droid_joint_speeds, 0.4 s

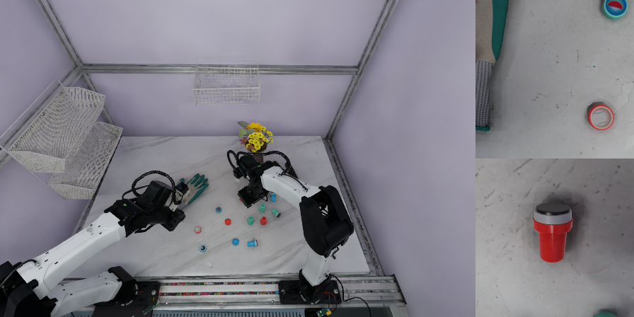R joints 31 101 73 -51 0 -5, 309 -114 79, 16 10 -98, 58 -82 1, 50. L joints -34 64 46 -43 1 1, 223 150 126, 41 -28 -87, -58 -82 0, 40. Camera -128 -52 866, 64 -1 -77, -1 -100 1

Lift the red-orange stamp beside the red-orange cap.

[0.00, -0.01, 0.00, -0.01, -0.01, 0.01, 0.49, 0.00, 0.00, 0.00, 0.00, 0.00, 0.00, 0.60]
